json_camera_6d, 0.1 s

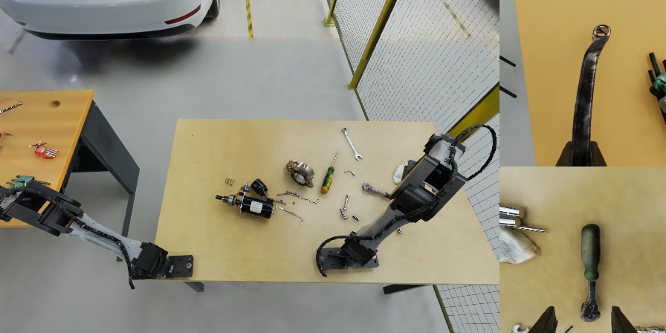R 557 69 968, -1 49 87, -44 78 -44, 43. L -876 143 956, -73 18 66, 26 -82 51, 14. Camera 957, 1 -52 -86
{"right": {"position": [0.557, 0.069, 0.968], "rotation": [0.896, 0.388, -0.214, -0.443, 0.778, -0.445], "gripper": 0.043}, "left": {"position": [-0.876, 0.143, 0.956], "rotation": [-0.630, -0.541, -0.557, 0.256, -0.822, 0.509], "gripper": 0.014}}

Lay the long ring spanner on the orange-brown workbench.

{"right": {"position": [0.555, 0.075, 0.968], "rotation": [0.893, 0.392, -0.222, -0.450, 0.762, -0.466], "gripper": 0.044}, "left": {"position": [-0.880, 0.139, 0.954], "rotation": [-0.615, -0.540, -0.575, 0.251, -0.825, 0.505], "gripper": 0.000}}
